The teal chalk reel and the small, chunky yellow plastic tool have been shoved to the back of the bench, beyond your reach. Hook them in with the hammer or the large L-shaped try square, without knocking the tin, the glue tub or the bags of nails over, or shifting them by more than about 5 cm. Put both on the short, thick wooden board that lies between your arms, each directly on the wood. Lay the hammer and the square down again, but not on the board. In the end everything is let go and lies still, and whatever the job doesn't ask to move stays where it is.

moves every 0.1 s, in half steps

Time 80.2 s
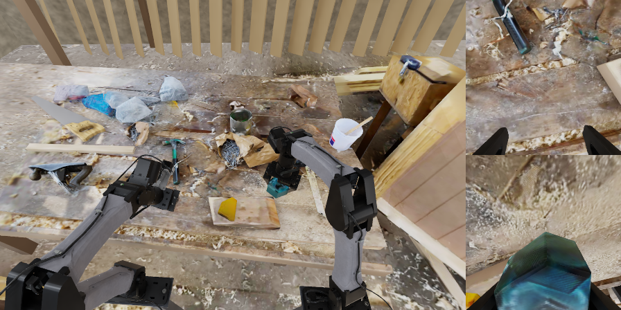C551 R548688364502600497591497459078 L447682348514588546596499472078

R440484449505494503500
R440484446504494502500
R439484444504494502500
R440484446504494502500
R460486463
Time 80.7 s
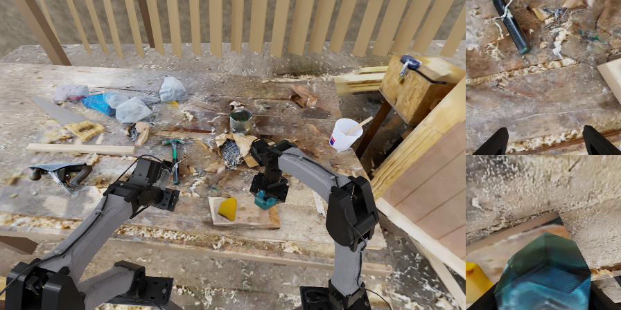C551 R536687351502600497594497466078 L447682348514588546596499472078

R471498472
R476510478504502502500
R476516478
R473512481504498502500
R479510494505500503500
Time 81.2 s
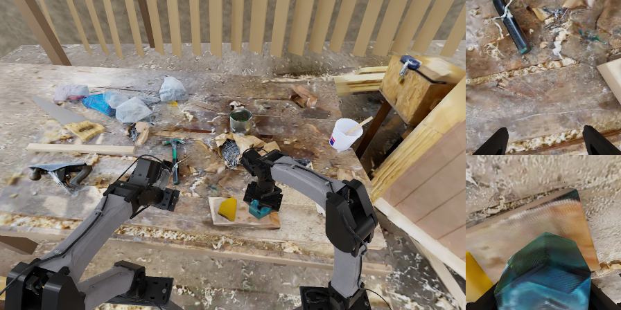C551 R531691345502600497595497468078 L447682348514588546596499472078

R490508504505500503500
R497508508
R497508508
R498508507
R498510507
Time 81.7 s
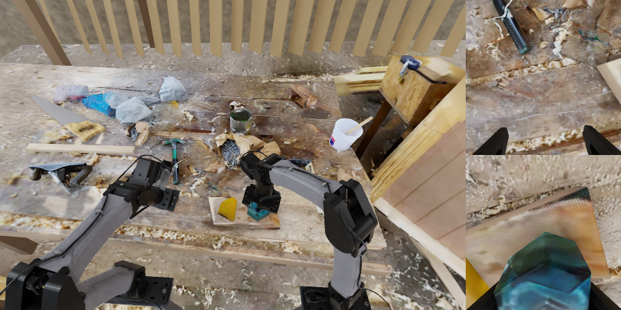C551 R530694345502600498595498468078 L447682348514588546596499472078

R500510506
R498504507
R500500506
R500498506
R498498504
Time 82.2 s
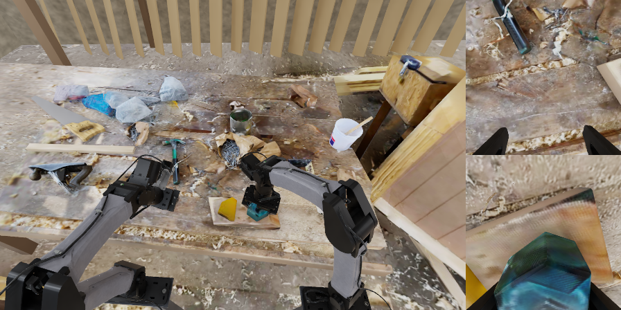C551 R530696345501600499595499468078 L447682348514588546596499472078

R500498503
R500498503
R500498503
R500498503
R500498503
R500498503
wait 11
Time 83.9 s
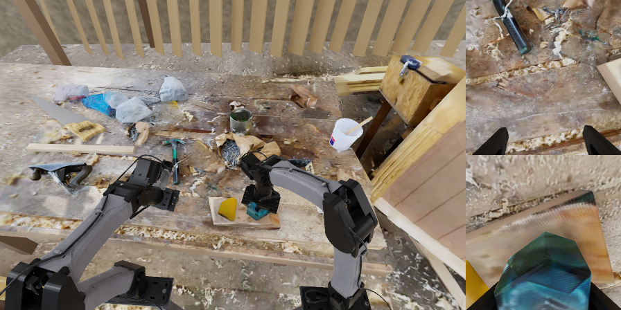C551 R530695346501600500595499467078 L447682348514588546596499472078

R502502499499500498515
R503500497499500498515
R503502497499500498510
R505504496
R505504493
R503504495
R503472495
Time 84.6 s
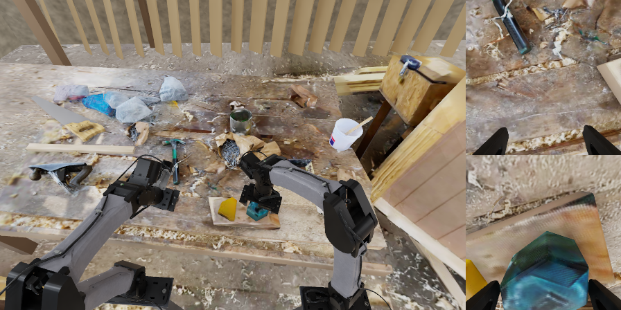C551 R530695346501600500595499467091 L447682348514588546596499472078

R503440495
R518404493
R531382487
R566382469
R592384460
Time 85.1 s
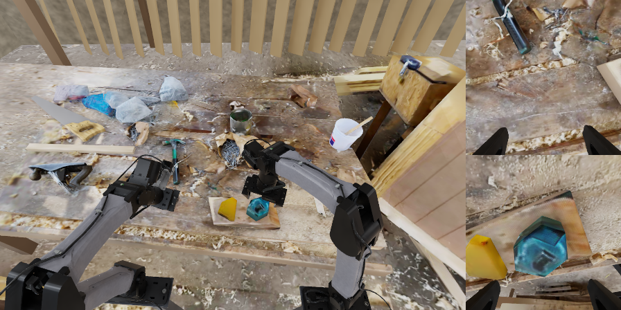C551 R533679345500600501594500466091 L447682348514588546596499472078

R604400458
R598414460
R562448468496492498500
R534474478496492498500
R512486487497492500500
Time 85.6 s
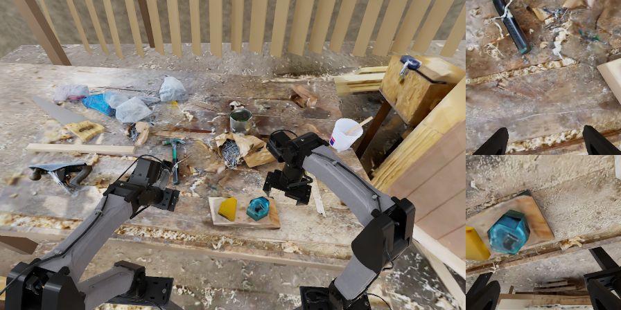C551 R546667341501600499593498465091 L447682348514588546596499472078

R505490493501492502500
R505490496501494502500
R503490497503494503500
R503490497
R503490497
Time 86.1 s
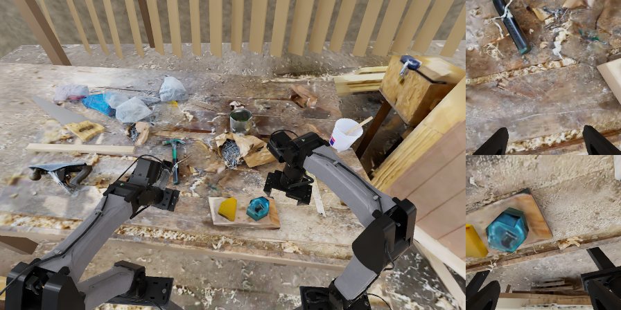C551 R547666340501600499594499467091 L447682348514588546596499472078

R502494499
hold
hold
hold
hold
